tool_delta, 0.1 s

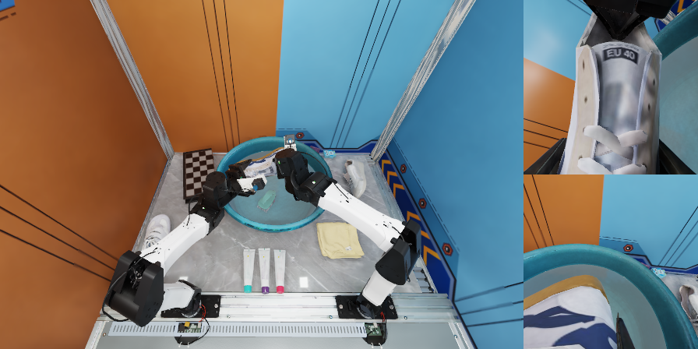R 101 565 544, 4 36 93, 99 -13 1, 13. L -33 593 510, 61 8 79, 36 85 -37, 73. Camera 882, 0 77 64, 100 0 0

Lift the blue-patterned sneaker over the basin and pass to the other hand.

R502500499501501502487 L501498500501500500461
